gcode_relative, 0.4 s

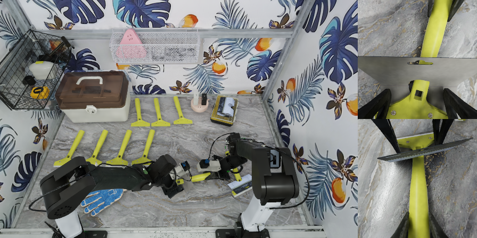R 240 -189 27, -10 66 -74, 99 16 1, 27. L 220 -62 17, 24 -53 -81, -90 -43 1, 77. Camera -128 -61 883, 62 -1 -78, -1 -100 0

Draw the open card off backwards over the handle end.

T1 G91 G1 X-2.1 Y17.3 Z0.8 A-0.3 B0.0 C-0.4 S0.0
T2 G91 G1 X-0.4 Y-1.6 Z2.4 A-3.5 B-1.1 C-4.1 S77.6
